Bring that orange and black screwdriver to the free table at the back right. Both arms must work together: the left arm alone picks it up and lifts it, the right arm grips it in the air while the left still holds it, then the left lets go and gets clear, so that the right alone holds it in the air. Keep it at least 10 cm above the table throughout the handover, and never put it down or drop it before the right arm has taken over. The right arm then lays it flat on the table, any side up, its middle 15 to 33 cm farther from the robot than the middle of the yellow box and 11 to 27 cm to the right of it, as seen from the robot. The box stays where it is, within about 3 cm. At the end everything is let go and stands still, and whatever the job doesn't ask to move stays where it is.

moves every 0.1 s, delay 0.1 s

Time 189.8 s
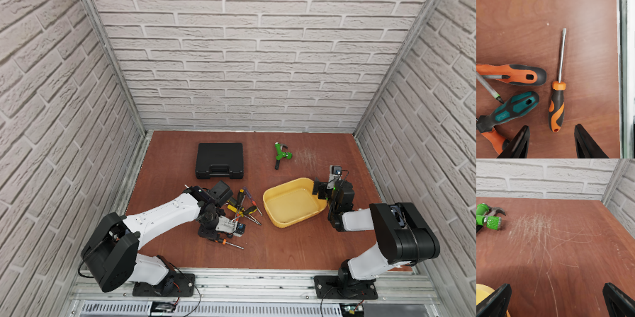C551 R595695386516534593599490486093 L482704325515599499476503403045

L505497490495507503500
L502497492496505503500
L500497493497504502500
L499497494497503501500
L499496494497502501500
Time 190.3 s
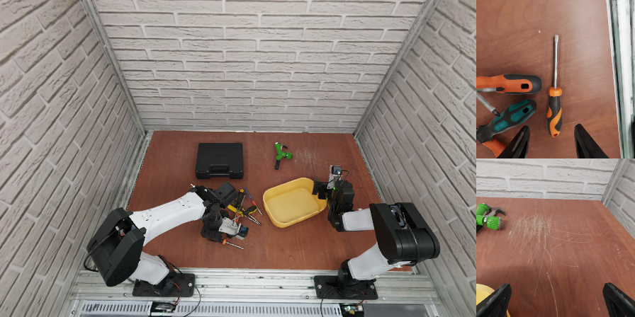C551 R595695386516534593599490486093 L484704324513599497471501404045

L499496494497502501500
L499496495497501501500
L500497495
L501498496
L501500496
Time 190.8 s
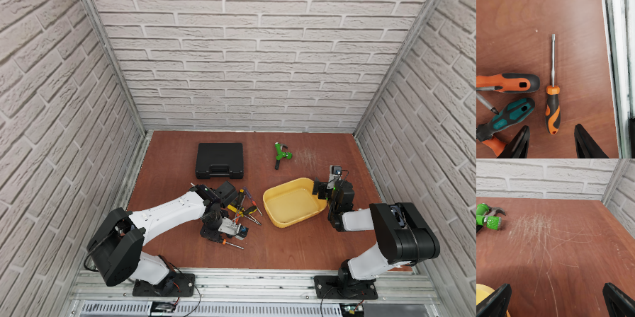C551 R595695386516534593599490486093 L483703323512599495470499405045

L501500498
hold
hold
hold
hold
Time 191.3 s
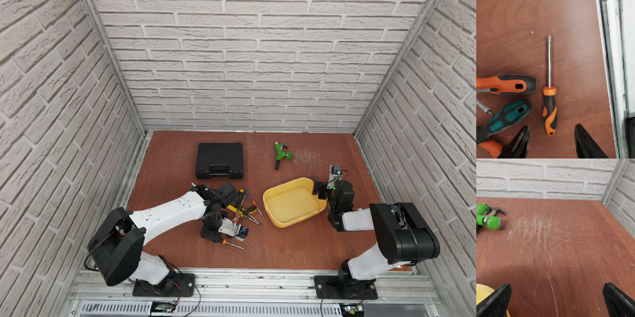C551 R595695386516534593599490486093 L484703322512599494470498405045

hold
L500511501501499499487
L500522500500499499487
L499522499500499499493
L499525498
L502522500501498498500
